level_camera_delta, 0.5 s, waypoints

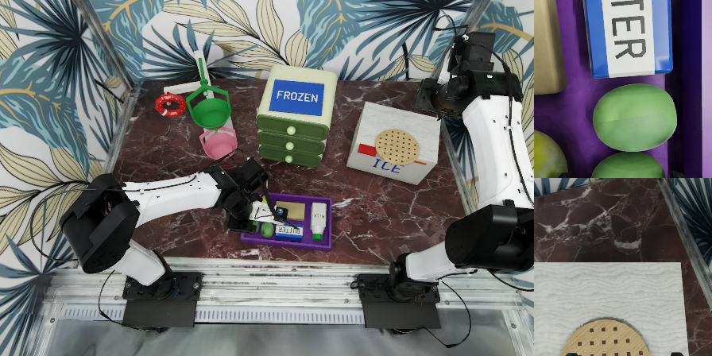R 387 556 510, 19 77 60, 95 1 -32, 50. L -55 798 295, 26 96 -3, -19 2 -98, 52. Camera 844, -2 88 48, 100 2 0

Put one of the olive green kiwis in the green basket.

R500500500500500500501 L499517497499500501501
